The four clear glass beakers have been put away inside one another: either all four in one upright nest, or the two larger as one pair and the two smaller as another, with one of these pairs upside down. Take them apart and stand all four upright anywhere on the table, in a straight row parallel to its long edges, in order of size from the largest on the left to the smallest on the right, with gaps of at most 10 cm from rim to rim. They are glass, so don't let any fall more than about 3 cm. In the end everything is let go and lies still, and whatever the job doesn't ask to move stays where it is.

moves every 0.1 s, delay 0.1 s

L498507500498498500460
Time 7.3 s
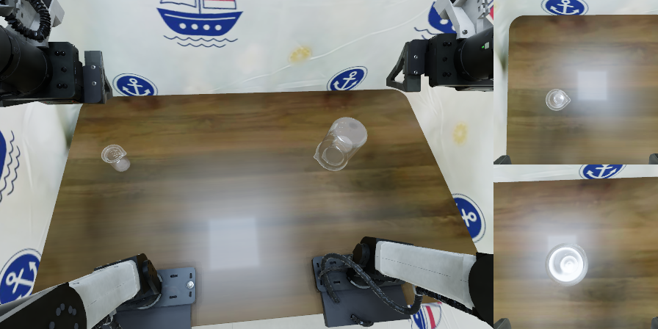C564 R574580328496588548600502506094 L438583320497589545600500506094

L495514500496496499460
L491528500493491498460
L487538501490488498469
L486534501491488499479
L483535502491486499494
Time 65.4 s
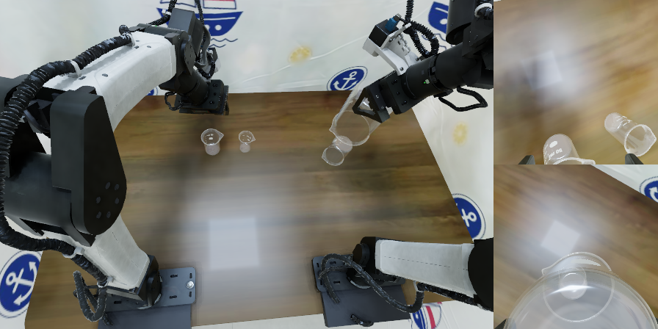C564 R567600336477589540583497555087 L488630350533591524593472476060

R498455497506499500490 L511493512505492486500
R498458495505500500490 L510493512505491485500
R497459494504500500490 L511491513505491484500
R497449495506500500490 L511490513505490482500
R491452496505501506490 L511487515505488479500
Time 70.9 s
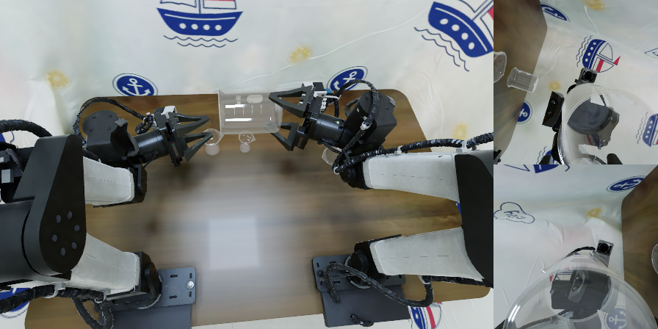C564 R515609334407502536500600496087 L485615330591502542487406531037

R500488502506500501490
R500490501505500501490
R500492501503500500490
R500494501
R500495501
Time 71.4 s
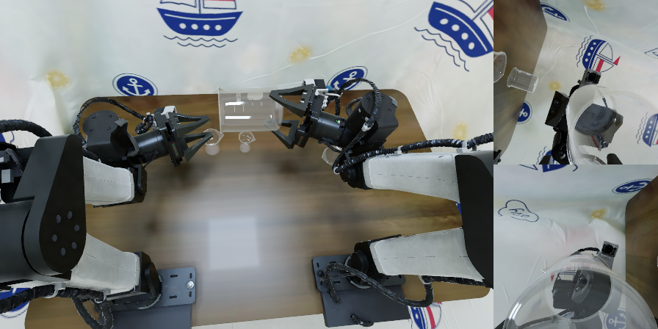C564 R515606334407499537499600500087 L485615330591502542487406531037

R500498502
hold
hold
R500502501
R500502500
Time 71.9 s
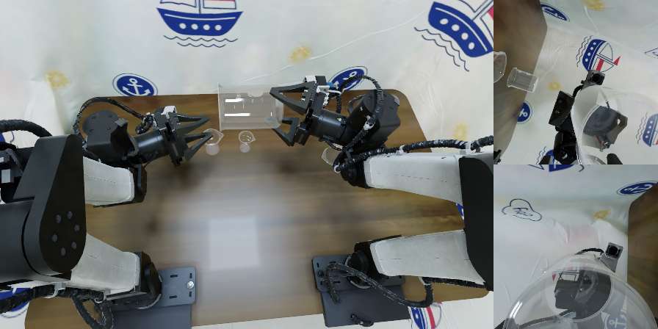C564 R515605334407498536499600502087 L485615330591502542487406531037

R501502500
hold
hold
hold
hold
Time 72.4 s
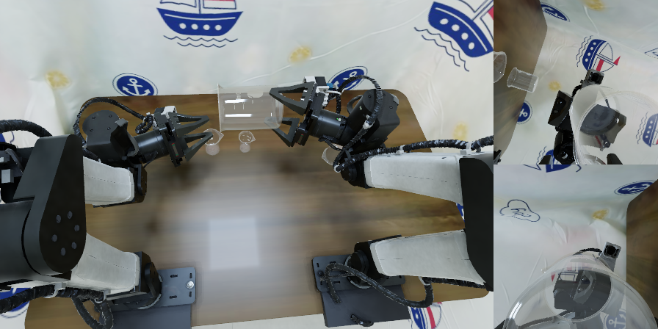C564 R515606334407499537500600501087 L485615330591502542487406531037

L505499499
L510498499500500501500
L516498499
L520496500
L516494501503499502500
L512492503504498501500
L510491503504498501500
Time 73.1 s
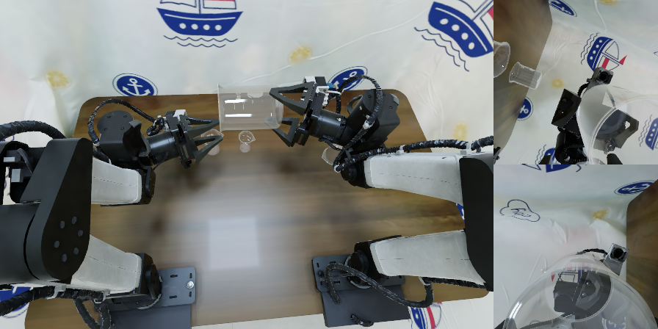C564 R515605334407499537500600501087 L491617329592504540488407536037

L511491503505499501500
L509491502505499501500
L509491503505499501500
L509490503505498500500
L508490503505499500500
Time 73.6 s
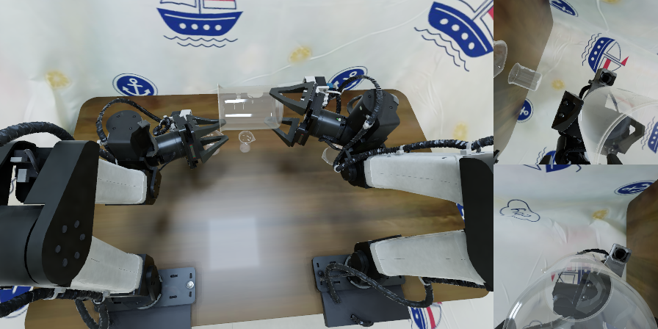C564 R515605334407499537500600501087 L494617329591504540489407536037

L505490503505498500500
L503490503505499500500
L502490502505499500500
L503490502505499500500
L503490502505499500500
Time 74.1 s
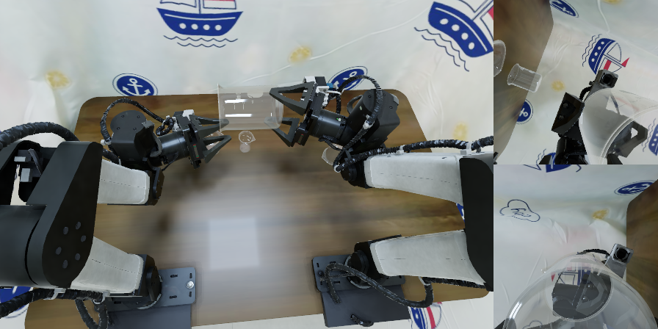C564 R515605334407499537500600501087 L496617330591505541489407536037

L502490501505500500500
L501490501505500500500
L501491501504500500500
L501493501503500500463
L501496501502500500463
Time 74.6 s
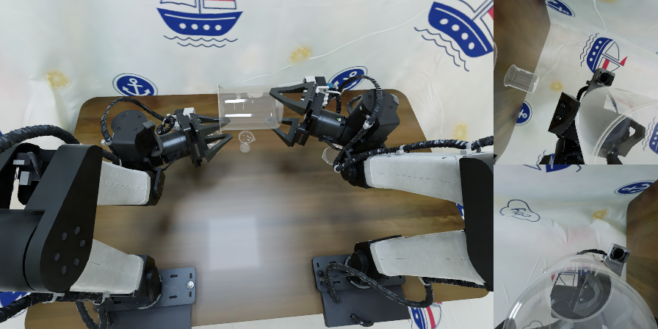C564 R515606334407499536500600501087 L496616330591503542488406533026

L501499501501500500485
L502501500503501502493
L502501500503501502493
L502501500503501502493
L501501500503501502493
L501501500503501502493
L501501500503501502493
R500500501498501501514 L501501500503501502493
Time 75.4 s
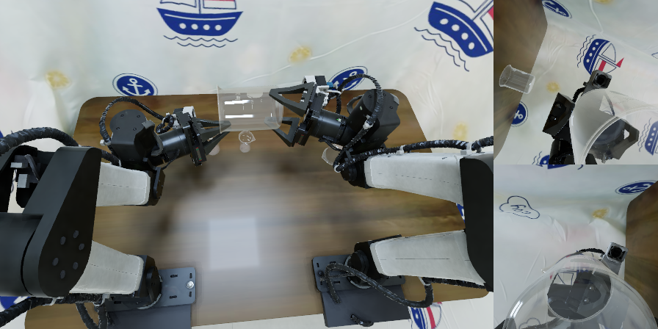C564 R515605334407499536500600504087 L496615330590503543487407534008

R500501501498501501507
R501501501498500501507
L499501500496500498493
R510502499503499499500 L498502500493500497493
R518502499503499499500 L497502500493500497493
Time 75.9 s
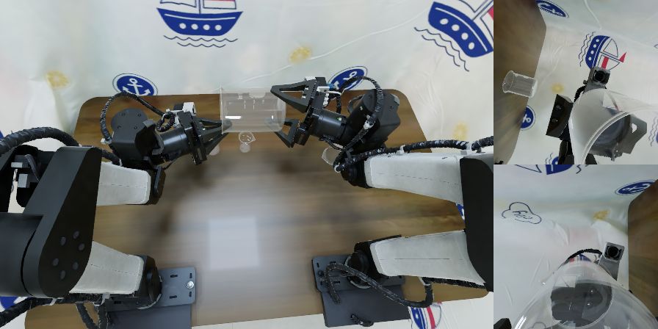C564 R515605334407499537498600499093 L497614330591503542491404526008

R529502501503499498500 L492502501493499497493
R535502501503499498500 L487503503494498498493
R525502498503498498500 L479505514496493502493
R512502494503496498500 L472505525499489505493
R501503491503495498500 L469503534502486509493
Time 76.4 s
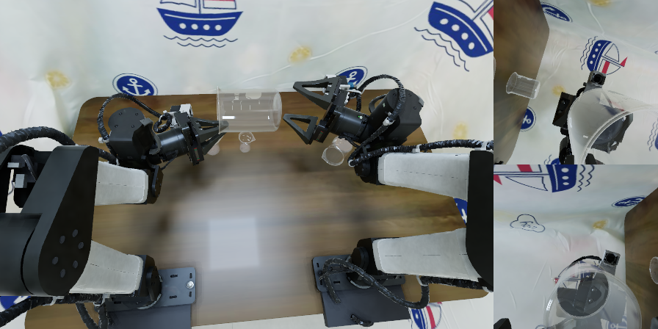C564 R526605337409499541498600499094 L494616332590505544491405529008

R499503493502495499500 L466500539505484512493
R500503494502497499500 L472500532505485510493
R500500495501497499500 L468501531504484512493
R501498496 L465501531505484514493
R501498497 L469497528505486512493
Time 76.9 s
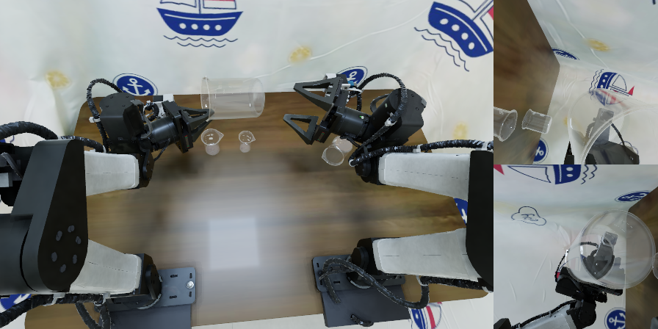C564 R526604335407498538498600502094 L485620343581516557501403525008

R501485498 L468495525505487512493
R501473500 L468496522504488513493
R501466501 L467495522504488513493
R501464501496499499500 L465493521504488514493
R501469502493500498500 L466493518504489514493
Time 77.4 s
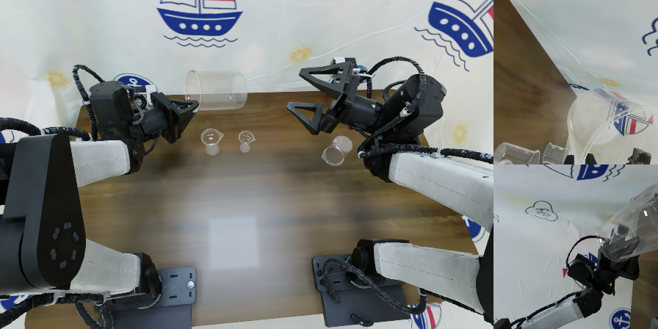C564 R526591334407495537498600509094 L475623351569527567515404524008

R501470502491500498500 L465492517504490515493
R501481502492500498500 L472489513504492511493
R502481502492500498500 L471488512503492512493
R502480502491501497500 L468489511503492514493
R503475502493501497500 L466487512503492514493
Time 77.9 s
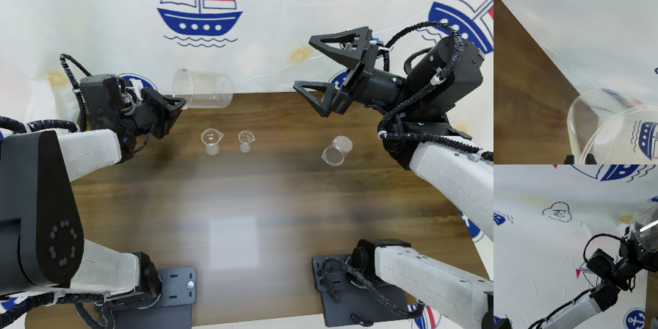C564 R526577334407497537498600505094 L467626355558539572529408526008

R507481501493504492500 L459487511503491518493
R511495501490507488500 L455488508501492521493
R515512502486510483500 L452489504499492523493
R518524502483512480500 L450489500497493524493
R519532501482514478500 L452490494495495525493
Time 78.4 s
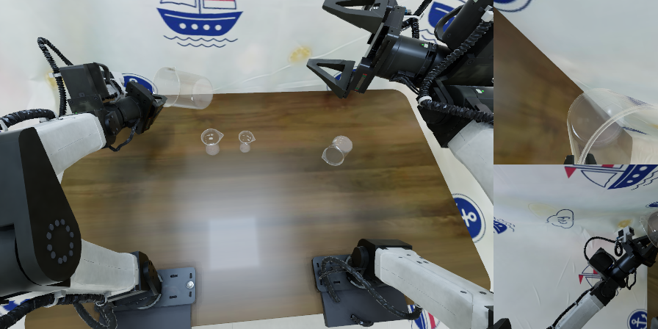C564 R528565335410506542508600502094 L453627357542554574549419531008

R520535499481514477500 L453490490494497525493
R521537498481514476500 L455490485492498524493
R522536498481513476500 L456489481491499524493
R523537499481513476500 L457487476490501523493
R523538499481513476500 L459486473489502522493
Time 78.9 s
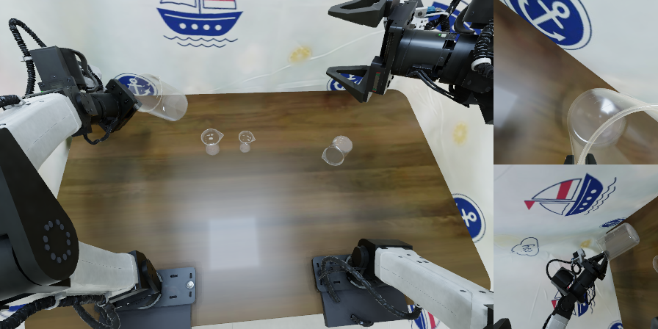C564 R535569336424533555529594484094 L438629353523572566572442539008

R522537497481513475500 L461485469487503521493
R522534496482512475500 L463485466486504521493
R520533495482511475500 L466484462485505519493
R522533494482511475500 L468483459484506518493
R522533494481512475500 L472485459484506516493
